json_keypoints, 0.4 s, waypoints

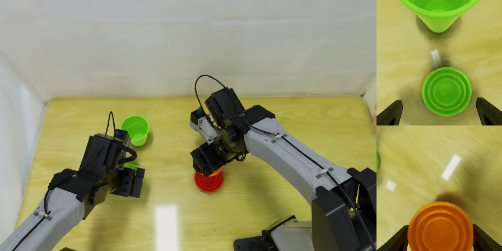R 227 -100 70, 7 31 -95, 46 -86 -24, 77. L 225 125 54, 38 -15 -91, -34 -94 1, 92. Camera -38 -10 820, 44 -6 -89, -14 -99 0
{"right": {"points": [218.2, -136.5, 183.8, 204.3, -58.2, 81.6, 248.8, -141.4, 58.1]}, "left": {"points": [179.0, 142.8, 162.9, 205.9, 72.0, 54.2, 244.4, 177.4, 53.0]}}

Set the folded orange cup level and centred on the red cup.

{"right": {"points": [152.9, -127.6, 175.8, 172.4, -63.3, 66.5, 218.6, -141.4, 66.5]}, "left": {"points": [178.1, 142.7, 162.2, 205.4, 71.8, 53.6, 243.6, 177.3, 52.4]}}
